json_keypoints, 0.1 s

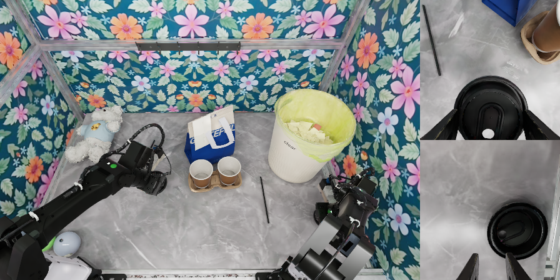R 197 -458 68, 24 2 -97, 1 -100 -2, 31. L 305 135 144, 42 -20 -88, -47 -88 -2, 71. Camera -113 -57 895, 62 -1 -78, -1 -100 0
{"right": {"points": [167.5, -459.9, 184.3, 196.7, -432.4, 68.4, 197.1, -483.0, 67.6]}, "left": {"points": [254.2, 158.9, 249.7, 283.5, 94.6, 142.5, 326.0, 175.3, 144.6]}}

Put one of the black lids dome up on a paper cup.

{"right": {"points": [167.5, -459.9, 184.3, 196.7, -432.7, 68.4, 197.1, -482.7, 67.6]}, "left": {"points": [262.9, 133.4, 258.4, 292.3, 72.5, 150.1, 331.7, 150.1, 152.1]}}
